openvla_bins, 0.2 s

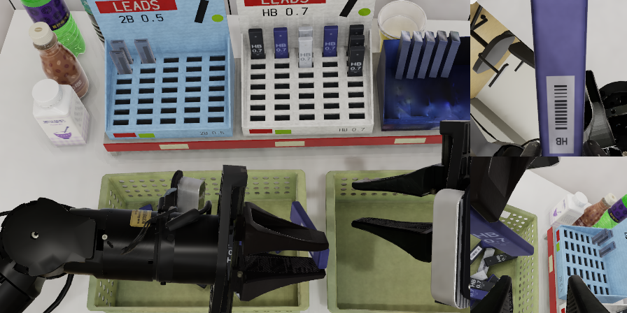R 115 40 536, -80 -6 60, 0 -99 -10, 25. L 63 81 526, 99 7 9, 10 -92 -37, 19. Camera 879, -10 -45 -89

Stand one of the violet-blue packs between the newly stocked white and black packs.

126 133 109 150 112 117 63 124 123 108 119 145 121 18
